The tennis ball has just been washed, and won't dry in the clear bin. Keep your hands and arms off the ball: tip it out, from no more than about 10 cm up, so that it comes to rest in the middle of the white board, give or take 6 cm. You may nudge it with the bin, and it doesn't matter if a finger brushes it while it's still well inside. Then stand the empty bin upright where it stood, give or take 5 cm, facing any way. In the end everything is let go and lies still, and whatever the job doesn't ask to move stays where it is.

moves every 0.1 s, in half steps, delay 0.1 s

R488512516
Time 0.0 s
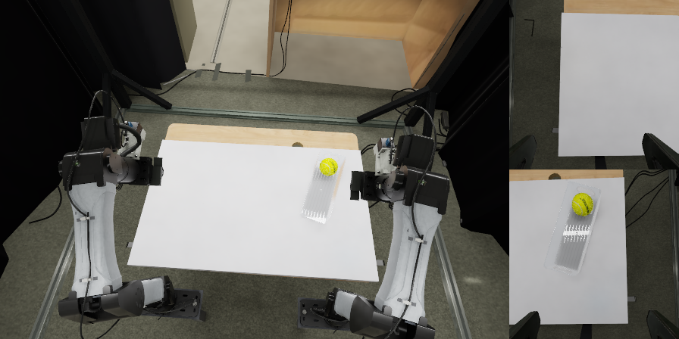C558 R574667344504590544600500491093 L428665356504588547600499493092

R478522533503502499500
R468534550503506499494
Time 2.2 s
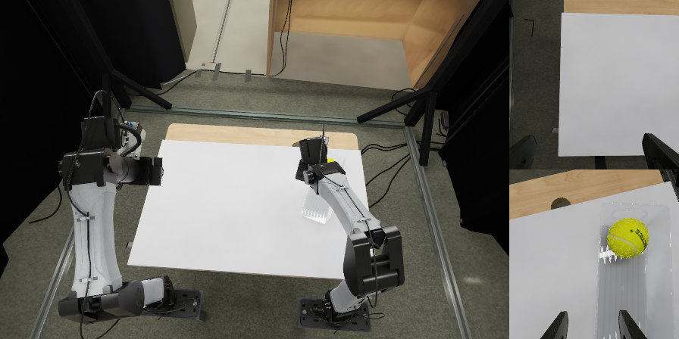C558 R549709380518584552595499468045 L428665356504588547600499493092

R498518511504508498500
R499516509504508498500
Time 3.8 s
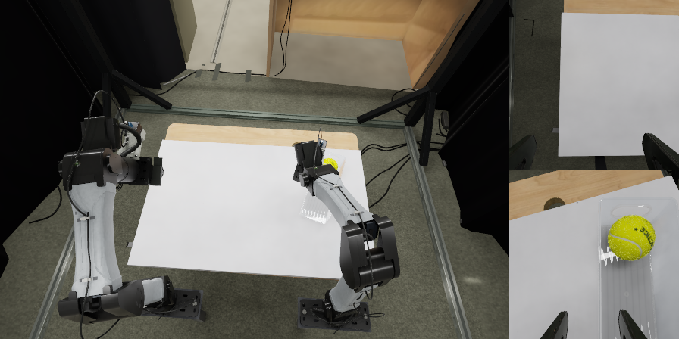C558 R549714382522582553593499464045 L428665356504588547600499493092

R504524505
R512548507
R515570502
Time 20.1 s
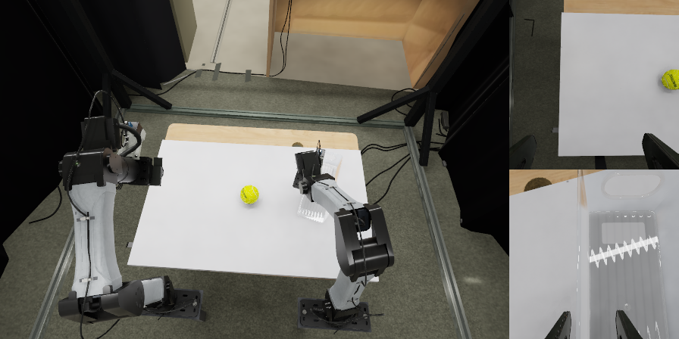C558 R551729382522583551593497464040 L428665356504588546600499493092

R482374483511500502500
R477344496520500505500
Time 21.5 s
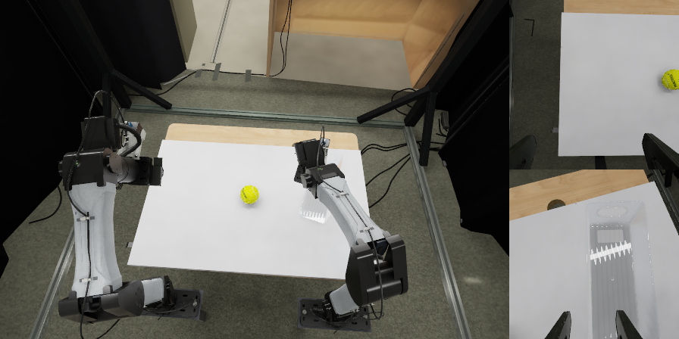C558 R549704376523582553593498463040 L428665356504588546600499493092

R497502498
hold
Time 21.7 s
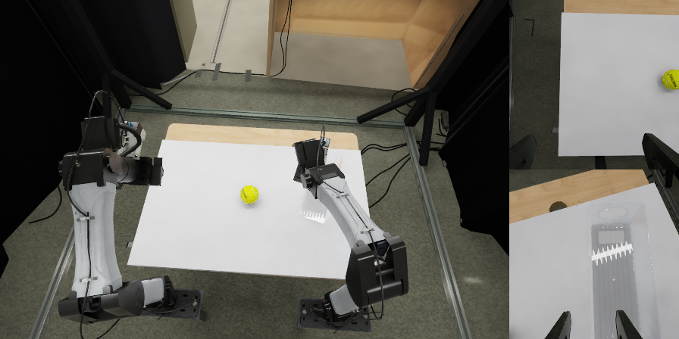C558 R548703376522582553593498463040 L428665356504588546600499493092

hold
hold
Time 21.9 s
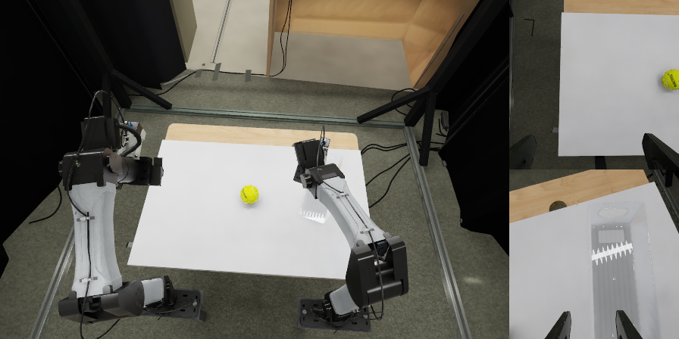C558 R548703376522582553593498463040 L428665356504588546600499493092

hold
hold
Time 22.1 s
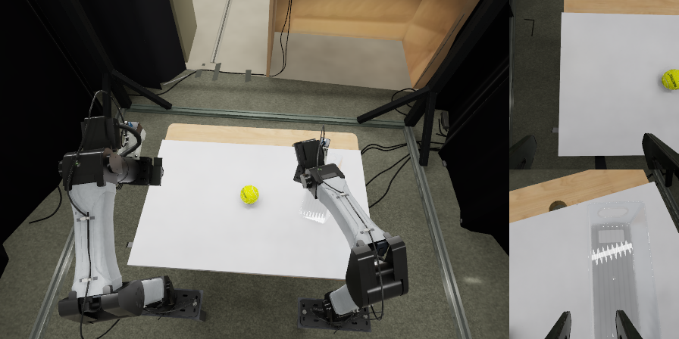C558 R548704376522582553593498463040 L428665356504588546600499493092

hold
hold
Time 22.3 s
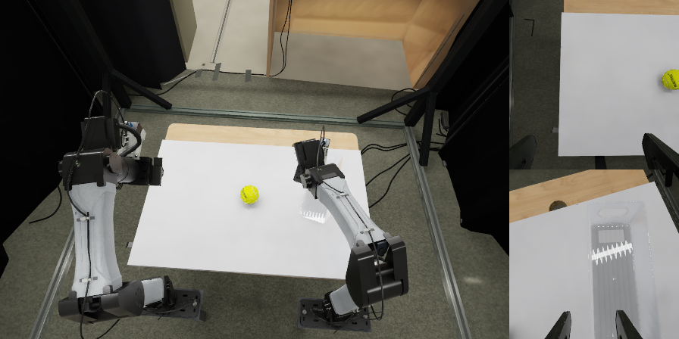C558 R548704376522582553593498463040 L428665356504588546600499493092

hold
hold
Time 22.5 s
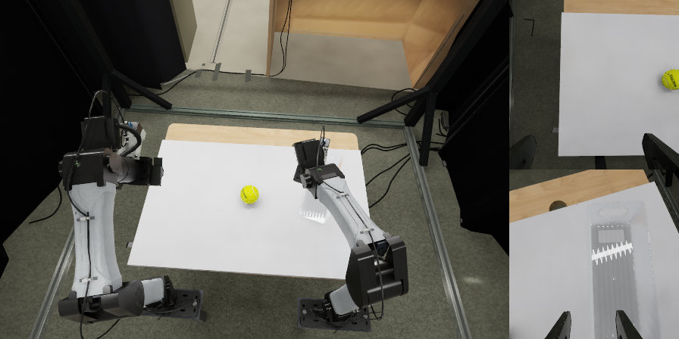C558 R548704376522582553593498463040 L428665356504588546600499493092

hold
hold
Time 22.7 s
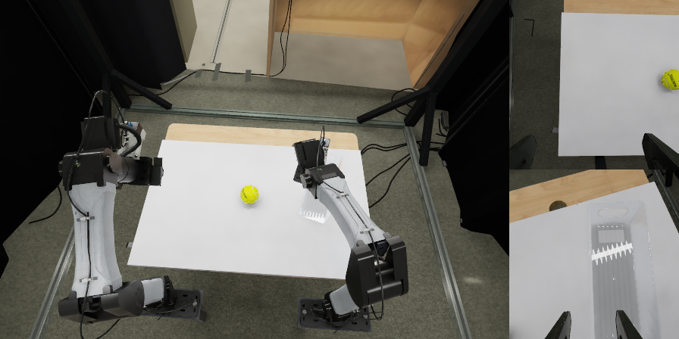C558 R548703376522582553593498463040 L428665356504588546600499493092

hold
hold
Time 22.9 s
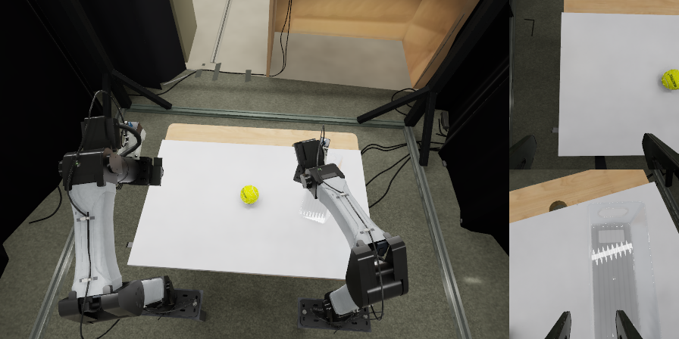C558 R548703376522582553593498463040 L428665356504588546600499493092

done
